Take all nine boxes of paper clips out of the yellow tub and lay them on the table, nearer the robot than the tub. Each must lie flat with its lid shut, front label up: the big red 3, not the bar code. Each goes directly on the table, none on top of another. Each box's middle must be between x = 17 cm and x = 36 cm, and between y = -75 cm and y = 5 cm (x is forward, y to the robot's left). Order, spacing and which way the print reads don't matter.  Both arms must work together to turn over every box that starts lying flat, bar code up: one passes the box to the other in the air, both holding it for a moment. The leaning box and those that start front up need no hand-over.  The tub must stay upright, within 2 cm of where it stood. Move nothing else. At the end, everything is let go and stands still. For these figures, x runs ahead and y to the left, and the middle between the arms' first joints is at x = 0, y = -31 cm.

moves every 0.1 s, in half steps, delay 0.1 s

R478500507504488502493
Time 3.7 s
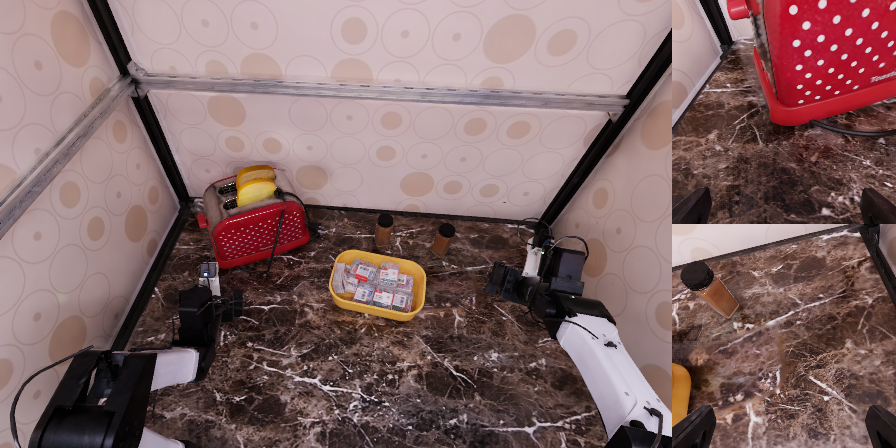C549 R605674354514572568595509471094 L433697364485542590599513510094

R455498515510476505493
R425502520514458505500
R397508520516442505500
R371512520516428505500
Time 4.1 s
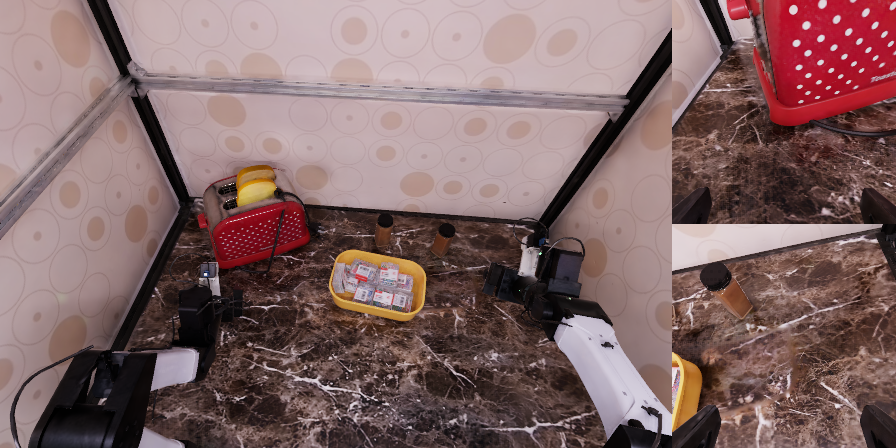C549 R600675355506570571597511481087 L433697364485542590599513510094

R360512522520420503500
R354516521520414503500
R353526517518412503500
R351530513516412503500
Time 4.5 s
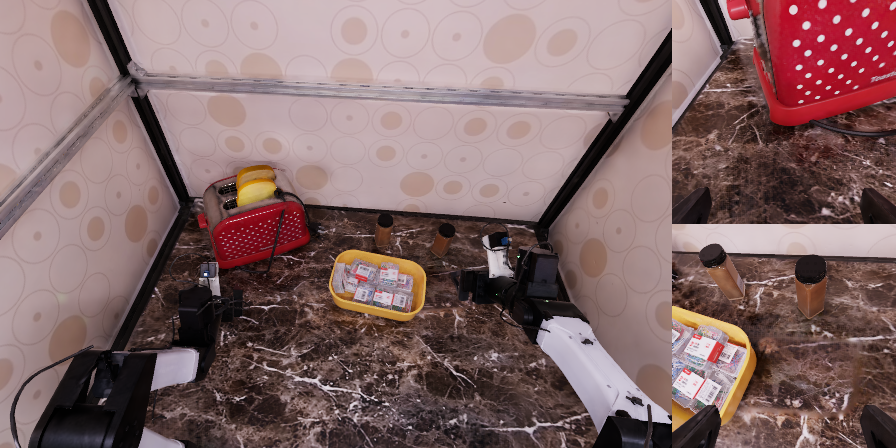C549 R582677359478564574598513517087 L433697364485542590599513510094

R351526509518412503500
R355520509518414503500
R361508514522414503500
R373500514522422505500
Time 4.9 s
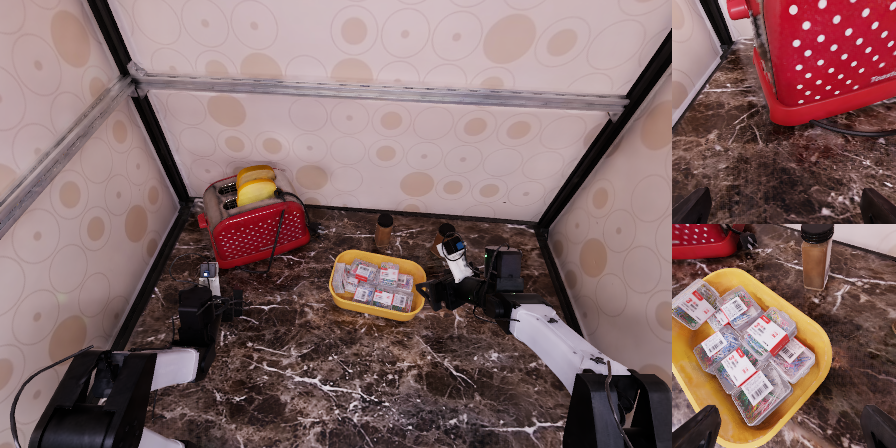C549 R562685361450561561582513555087 L433697364485542590599513510094

R381502507520428505500
R384508499514430507500
R386512495510428507500
R390516497510430505500
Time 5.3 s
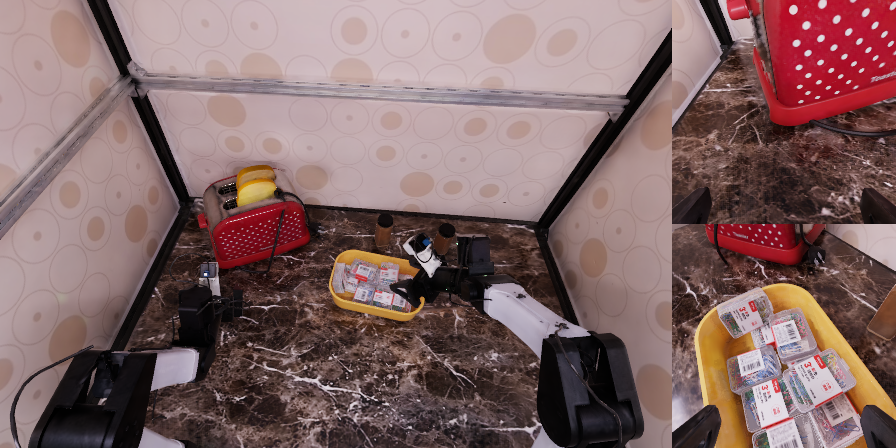C549 R545687366431556546559507580087 L433697364485542590599513510094

R396518496512432503500
R410520495512448503500
R424522495510462503500
R438526490502476502500
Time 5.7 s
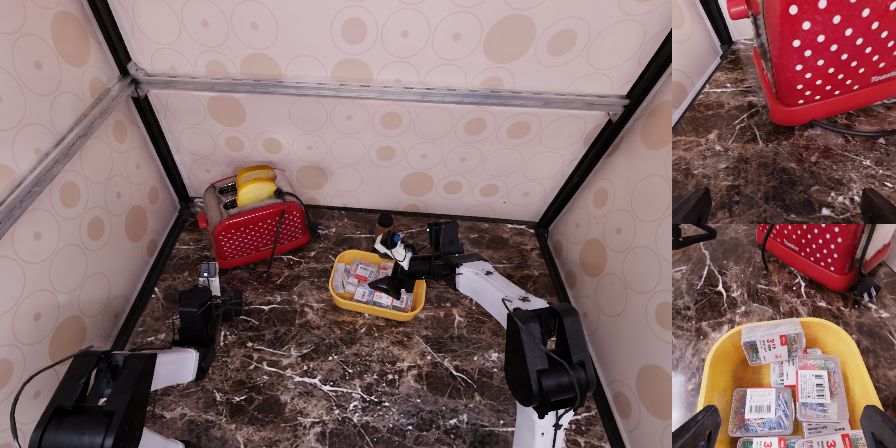C549 R531689370421553530535499594087 L433697364485542590599513510094

R448528491496484502500
R465520490494490504500
R477512491496492504500
R486506493496494504500
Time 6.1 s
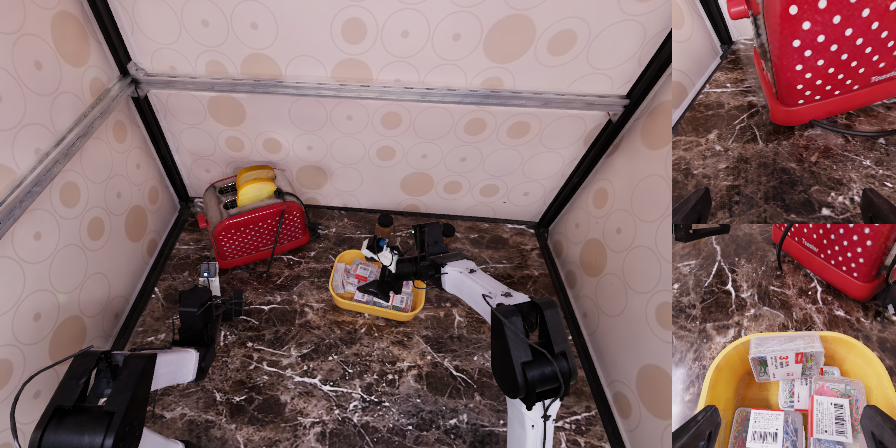C549 R525692370419553525528498596087 L433697364485542590599513510094

R488504493496494504500
R489504491496494504500
R489506491496494504500
R490506491494496504500
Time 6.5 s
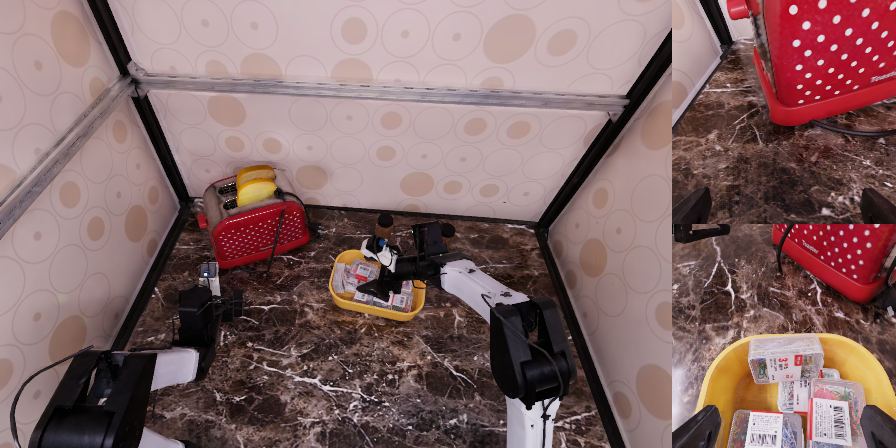C549 R524692370419553525528497596087 L433697364485542590599513510094

R490504491496496502500
R492500494
R496498496
hold
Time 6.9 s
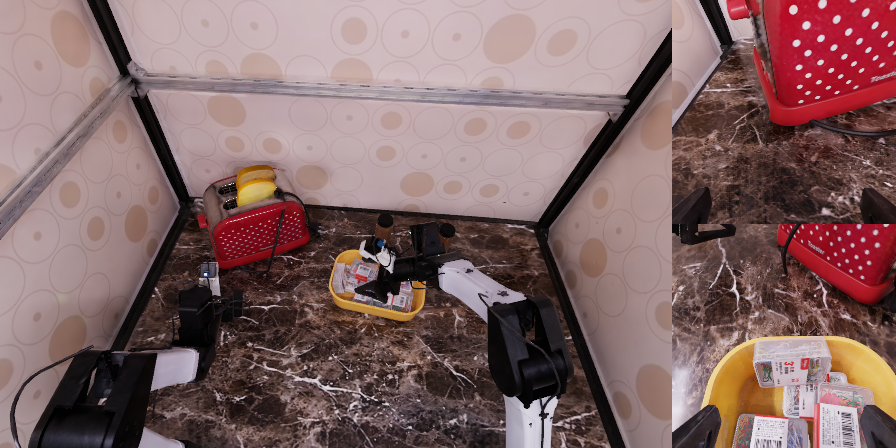C549 R523693370418552523526499596087 L433697364485542590599513510094

R502502498
R502504498
hold
hold
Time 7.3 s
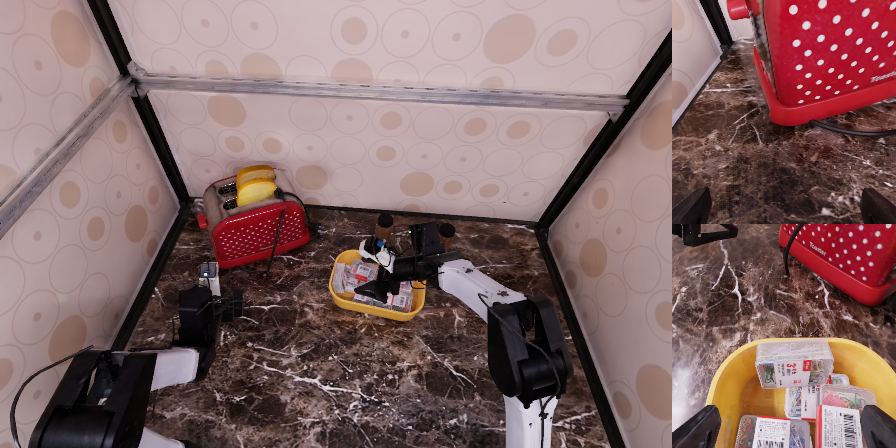C549 R523692369418552522526500597087 L433697364485542590599513510094

hold
R492508508502492496500
R481514517504486494500
R467524520506486494500
R457530511504490496500
R468526498500494498500
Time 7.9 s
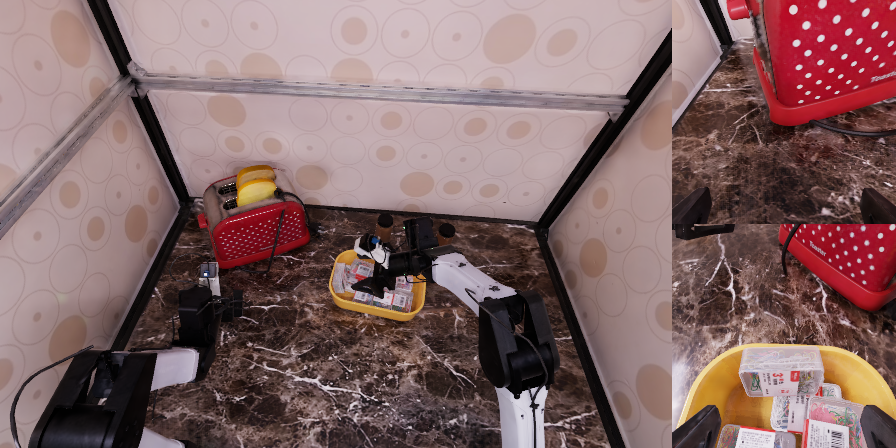C549 R520695373418553520521497598087 L433697364485542590599513510094

R470522502
R475514513
R479508517506504500500
R479508517504504498500
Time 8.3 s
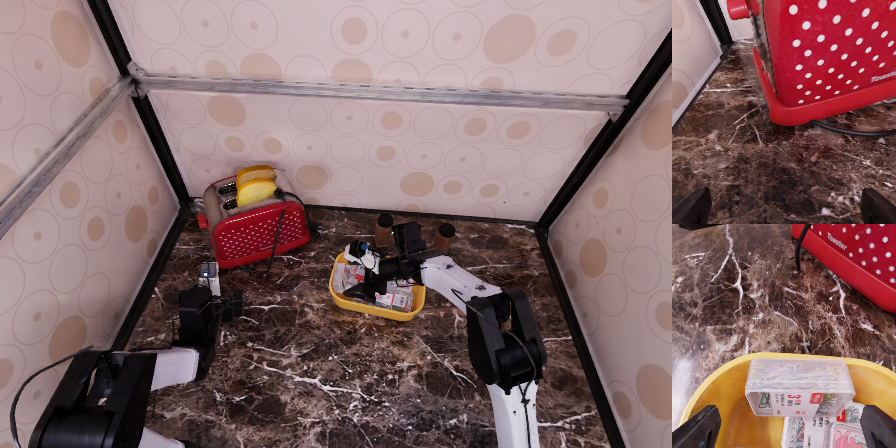C549 R515699372417554516518498598087 L433697364485542590599513510094

R481510515504504498500
R485512517502506498500
R487512515502506498500
R487512517502506498500
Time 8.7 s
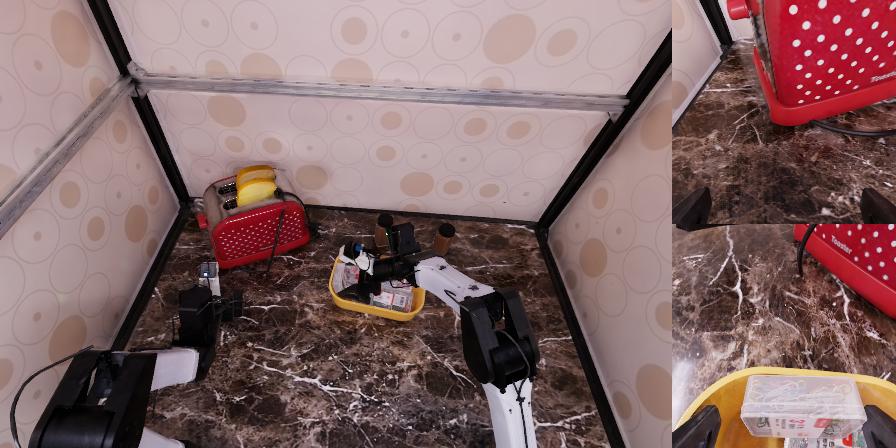C549 R512701372417553515517498599087 L433697364485542590599513510094

R485508517502506496500
R487506517504506496500
R493504514502506496500
R495504512502506498500
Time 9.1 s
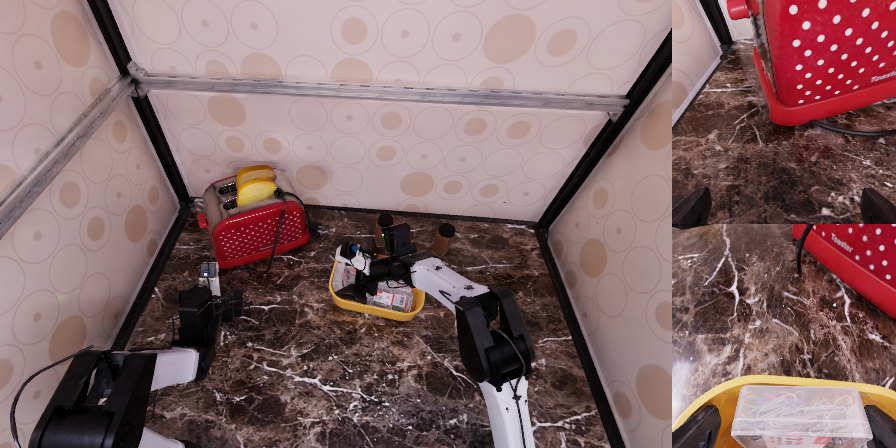C549 R510702373417553516517498598087 L433697364485542590599513510094

R495504510
R497504510
R497504510
R498504508
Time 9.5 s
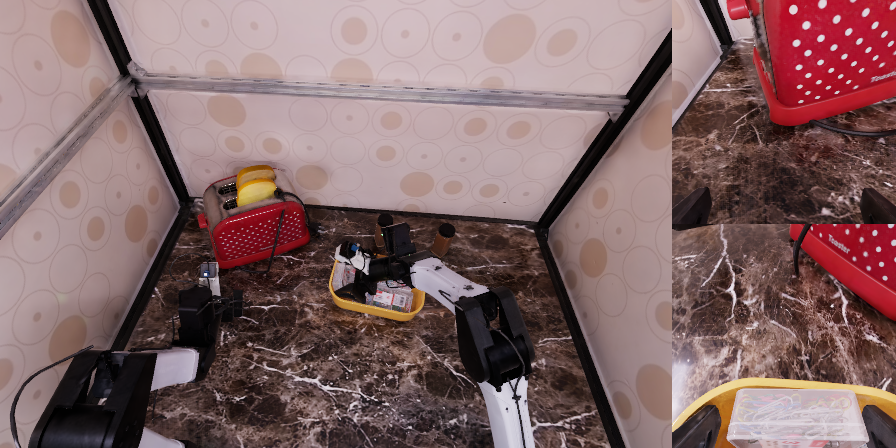C549 R510702373417553517518497598087 L433698364485542590599513510094

R500504506
hold
hold
hold
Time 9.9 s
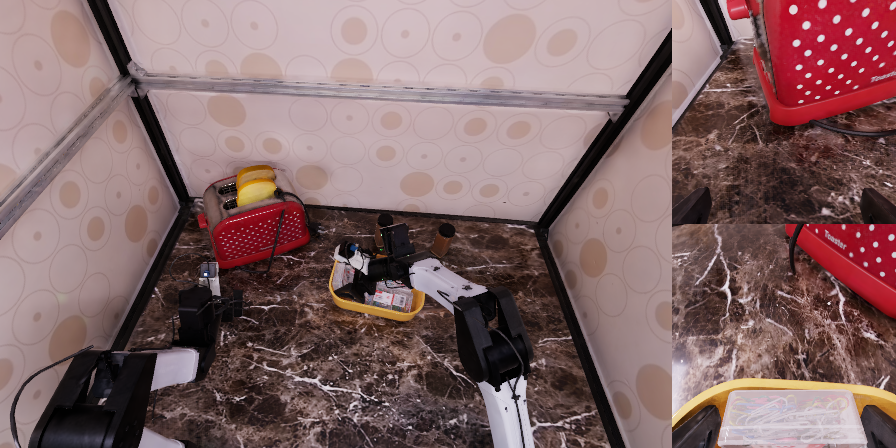C549 R509702374418554518520497598087 L433698364485542590599513510094

hold
R500498500500500500460
R500498500500500500460
R500498500500500500460
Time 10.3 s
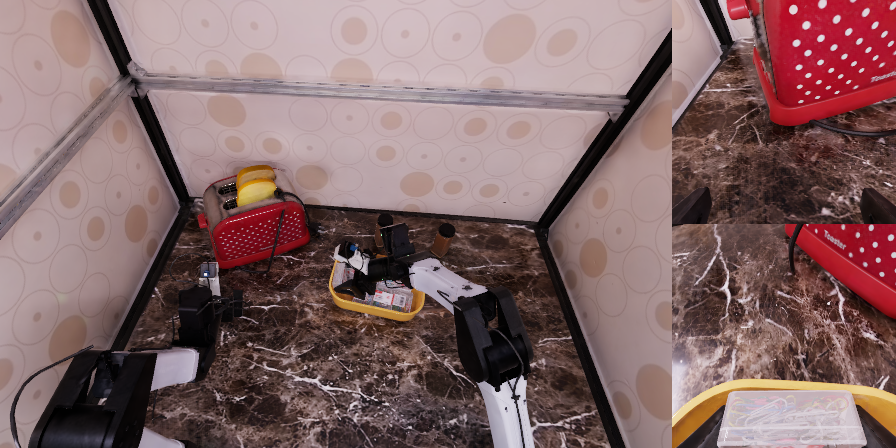C549 R509702374418554518520497598068 L433698364485542590599513510094

R500498500500500500460
R500498500500500500460
R500498500500500500460
R502488498
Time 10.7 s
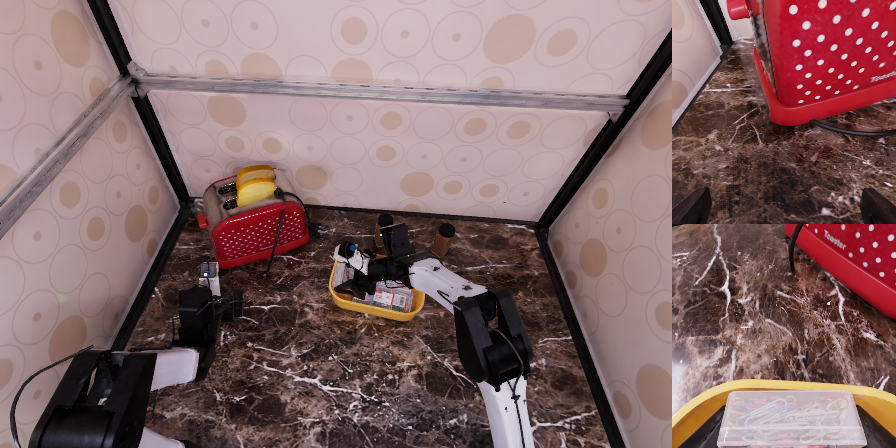C549 R509702374418554518520497598068 L433698364485542590599513510094

R504478494496500498490
R506460494
R506442494496498498490
R515428485494500496490
R523416477492502494490
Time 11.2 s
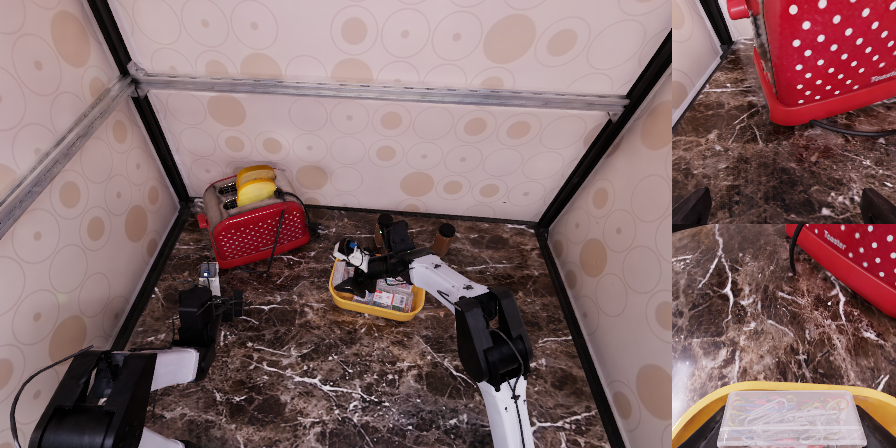C549 R509700374419556516520500598068 L433698364485542590599513510094

R551410451491500477490
R576396432496500464490
R608396408499496450490
R629408388500494440490
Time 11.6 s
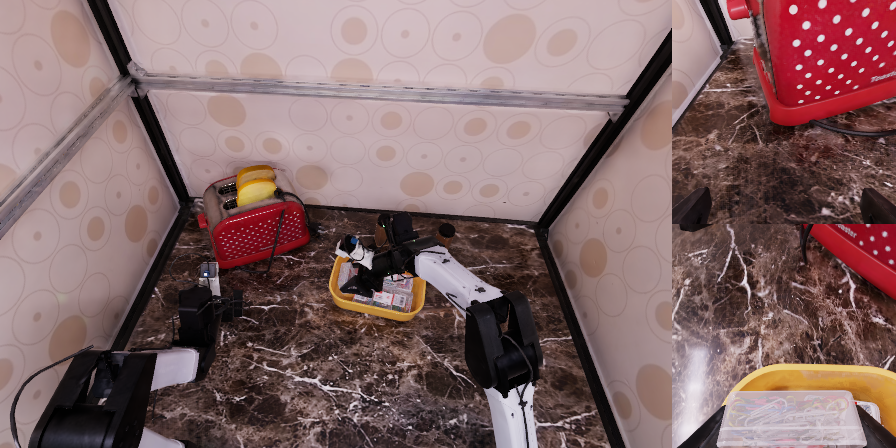C549 R514692367426566512521505598068 L433698364485542590599513510094

R648440373498492436490
R658476363494492432490
R663502354488492429490
R661506353488490427490
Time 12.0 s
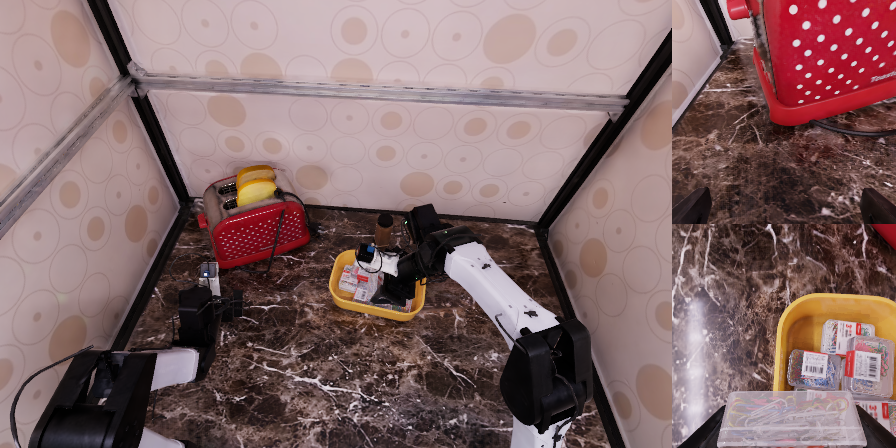C549 R533681352448584513519497598068 L433698364485542590599513510094

R661500355488490429490
R661492355490490429490
R659490357490492431490
R657490359490492431490
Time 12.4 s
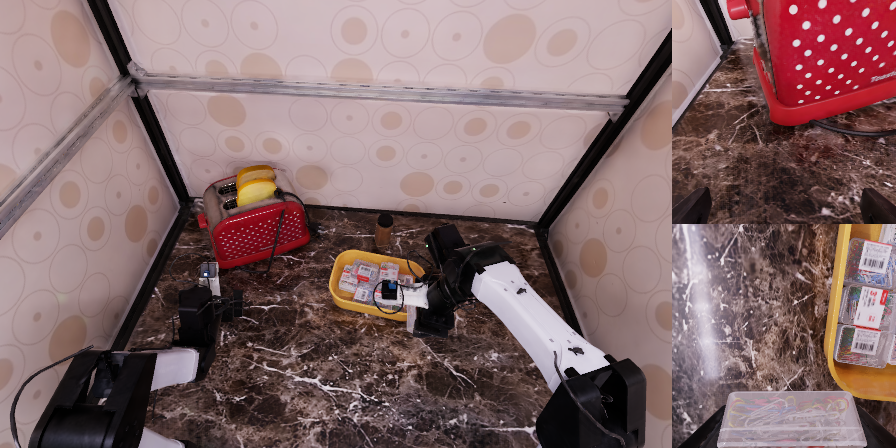C549 R553680333478597508515495599068 L433698364485542590599513510094

R642496374490494437490
R629500390491494443490
R603528418495496450490
R582552439497496452490
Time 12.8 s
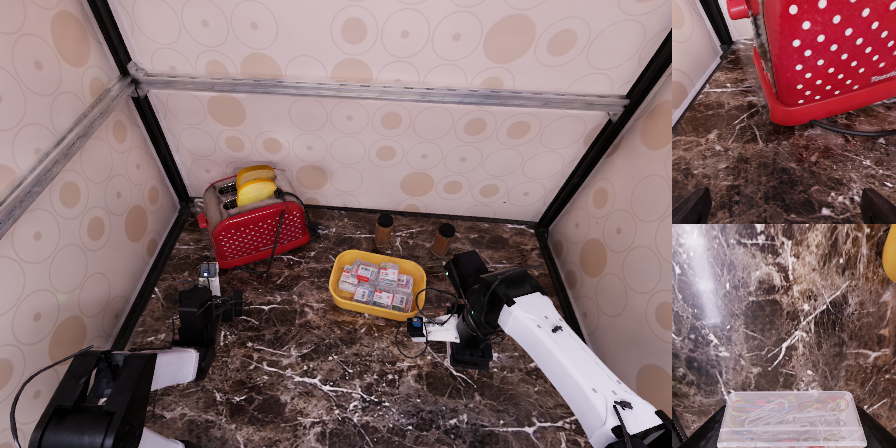C549 R571680317505600506512493599068 L433698364485542590599513510094

R561586456497496452490
R546604469499496452490
R529602478500500466490
R523598483499502478490
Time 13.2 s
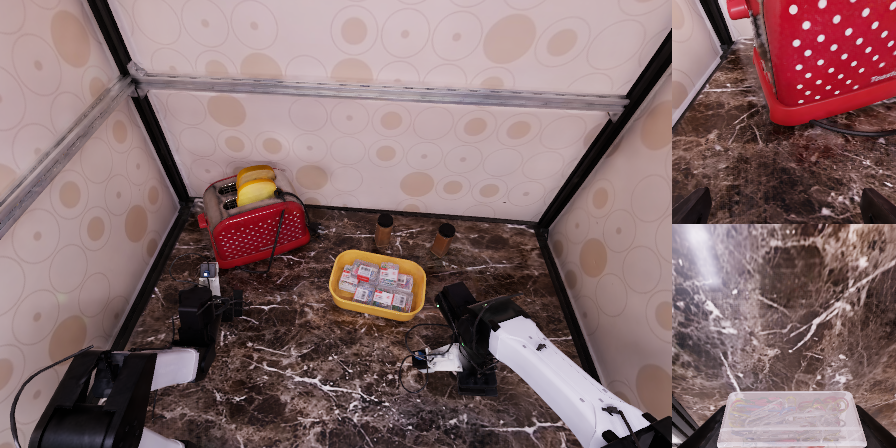C549 R578694309526597502508495600068 L433698364485542590599513510094

R519580491501504488490
R515570491502502492490
R515556485498500494490
R518550475494500492490
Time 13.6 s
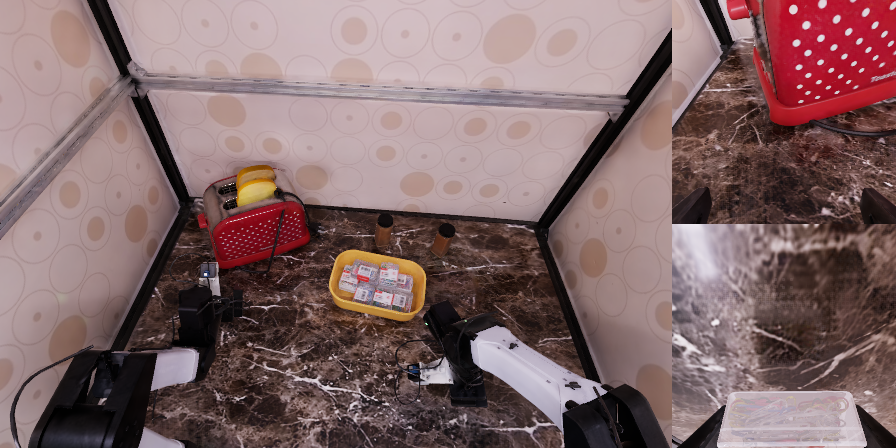C549 R579707308531595502509495600068 L433698364485542590599513510094

R518530475492500492490
R515516477492500494490
R515504479494498494490
R515502477494498494490
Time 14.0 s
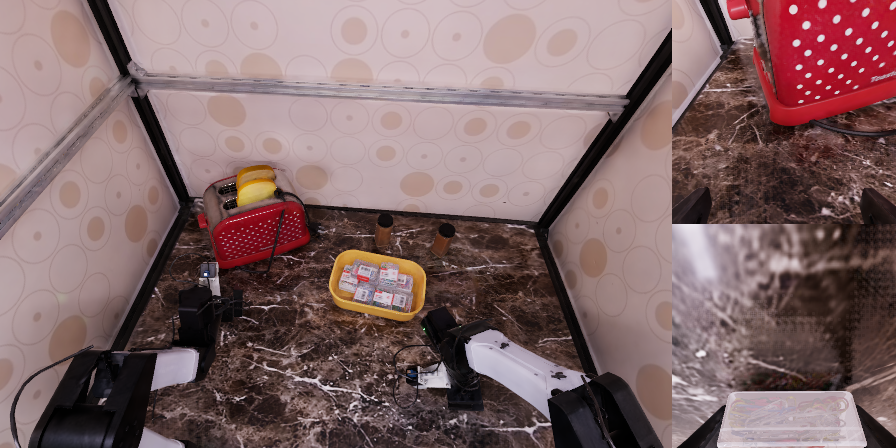C549 R579712308531595501509496599068 L433698364485542590599513510094

R516502475492498494490
R518502473492498494490
R515500477492498494490
R511498483494500496490
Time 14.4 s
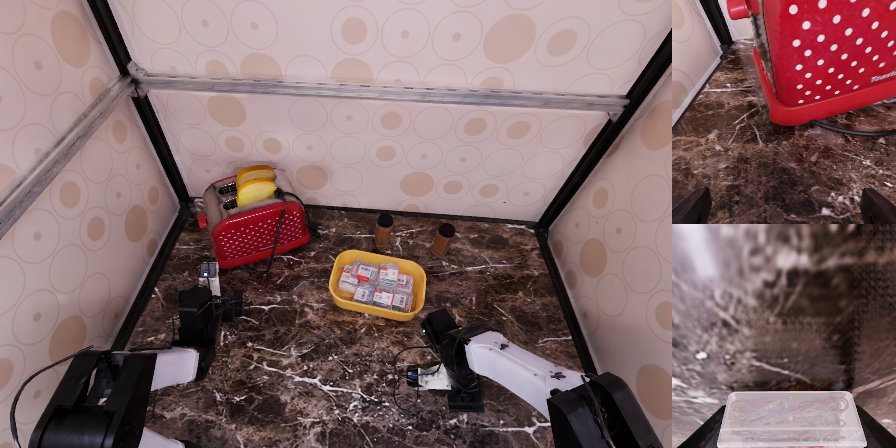C549 R580713307533595501509496600068 L433698364485542590599513510094

R507496486
R505496488
R502498492
hold
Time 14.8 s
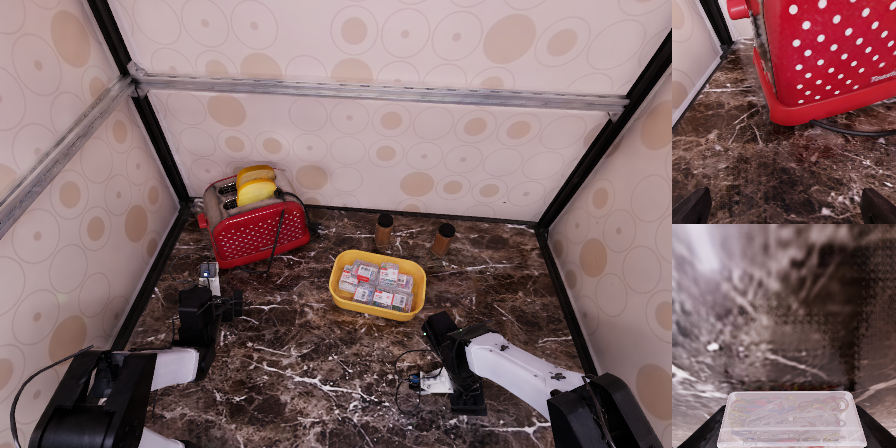C549 R581713305534594499509498600068 L433698364485542590599513510094

hold
R498498504
R498498504
R498498504
R498498504
R498500504
R498500504
R498498504
R498498504
R498498504
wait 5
